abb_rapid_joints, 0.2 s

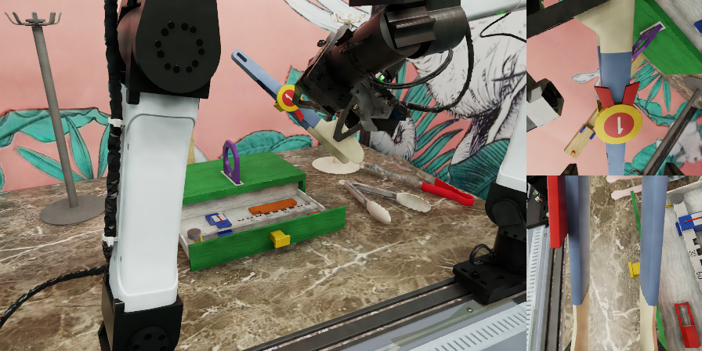R joints 20 88 75 -69 -47 -53, 229 -88 215, -17 72 -67, 93 -9 -34, 39. L joints -85 101 104 -86 -64 55, 186 -11 310, 89 4 -46, -34 72 -60, 54. Camera -320 291 410, 84 -37 -38, -40 -91 0
T_ROB_R: MoveAbsJ [19.6,87.7,74.7,-69.4,-47.5,-53.4], vmax, fine, tool0;
T_ROB_R: g_MoveTo 39.3;
T_ROB_L: MoveAbsJ [-84.6,101.3,104.3,-86.3,-63.8,54.9], vmax, fine, tool0;
T_ROB_L: g_MoveTo 53.7;

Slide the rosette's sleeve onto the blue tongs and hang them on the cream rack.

T_ROB_R: MoveAbsJ [19.6,87.7,74.7,-69.4,-47.4,-53.4], vmax, fine, tool0;
T_ROB_R: g_MoveTo 0.0;
T_ROB_L: MoveAbsJ [-84.5,101.3,104.5,-87.2,-64.5,54.5], vmax, fine, tool0;
T_ROB_L: g_MoveTo 52.6;
